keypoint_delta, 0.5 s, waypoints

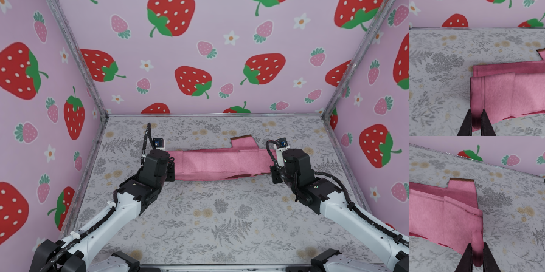R 263 721 466, -5 58 81, 97 -16 17, 12. L -146 723 468, 2 58 82, 100 -1 -1, 11. Camera 909, 0 77 63, 100 0 0

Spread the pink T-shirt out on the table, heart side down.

R500525512510586369487596367 L502529513487593367509592367
